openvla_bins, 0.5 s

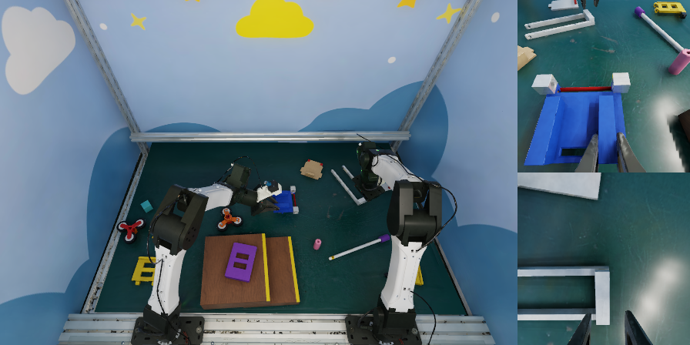R 406 89 1007, 24 53 81, 41 70 -58, 33. L 63 122 973, 87 30 40, 3 77 -63, 15. Camera 892, -1 -63 -78

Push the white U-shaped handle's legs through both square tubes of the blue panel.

130 134 137 128 128 128 91 128 128 128 128 128 128 0
